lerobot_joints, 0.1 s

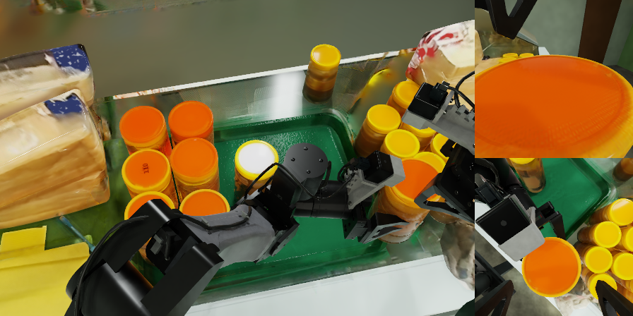R joints -40 85 89 -91 -24 -84, 239 -336 225, 30 30 -91, 70 -71 -1, 92. L joints -55 134 83 46 46 2, 244 -324 129, -20 -98 -8, -98 20 3, 61. Camera 1 -24 728, 52 -10 -85, -18 -98 0
{"right_j1.pos": -40.4, "right_j2.pos": 85.1, "right_j3.pos": 88.7, "right_j4.pos": -90.8, "right_j5.pos": -24.2, "right_j6.pos": -84.2, "right_grip.pos": 99, "left_j1.pos": -54.5, "left_j2.pos": 134.0, "left_j3.pos": 83.4, "left_j4.pos": 46.0, "left_j5.pos": 46.5, "left_j6.pos": 1.8, "left_grip.pos": 66}

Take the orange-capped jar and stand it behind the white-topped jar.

{"right_j1.pos": -39.5, "right_j2.pos": 83.4, "right_j3.pos": 87.3, "right_j4.pos": -90.4, "right_j5.pos": -24.5, "right_j6.pos": -82.8, "right_grip.pos": 100, "left_j1.pos": -54.5, "left_j2.pos": 134.0, "left_j3.pos": 83.4, "left_j4.pos": 46.0, "left_j5.pos": 46.5, "left_j6.pos": 1.8, "left_grip.pos": 48}
